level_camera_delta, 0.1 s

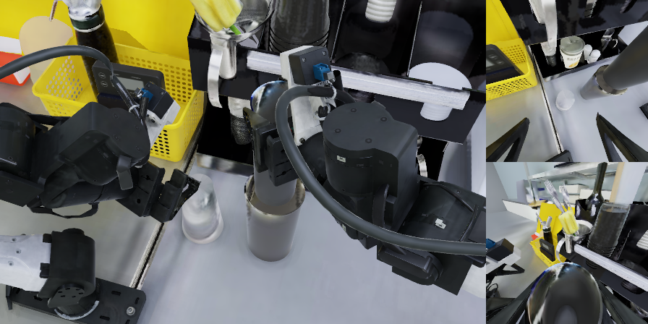R 39 445 404, -41 19 89, 91 -1 42, 65. L -105 563 396, 48 68 55, 79 -8 -60, 91. Camera 770, 0 81 59, 100 0 0

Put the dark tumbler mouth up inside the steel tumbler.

R501538500499500498483 L500500500500500500501
